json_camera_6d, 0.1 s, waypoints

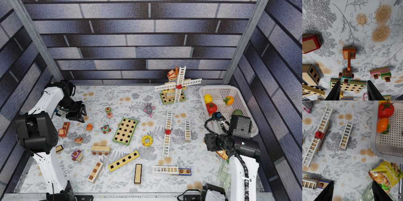R 266 167 733, -10 10 99, 99 -12 11, 58. L -374 98 926, 25 61 75, 2 -78 63, 41. Camera 874, 0 -64 -77
{"right": {"position": [0.266, 0.167, 0.733], "rotation": [-0.134, -0.988, 0.082, 0.986, -0.125, 0.108], "gripper": 0.058}, "left": {"position": [-0.374, 0.098, 0.926], "rotation": [-0.968, 0.145, 0.205, 0.017, -0.777, 0.629], "gripper": 0.041}}

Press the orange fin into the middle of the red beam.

{"right": {"position": [0.266, 0.166, 0.733], "rotation": [-0.132, -0.988, 0.084, 0.986, -0.122, 0.112], "gripper": 0.057}, "left": {"position": [-0.369, 0.118, 0.935], "rotation": [-0.965, 0.158, 0.209, 0.014, -0.766, 0.643], "gripper": 0.040}}
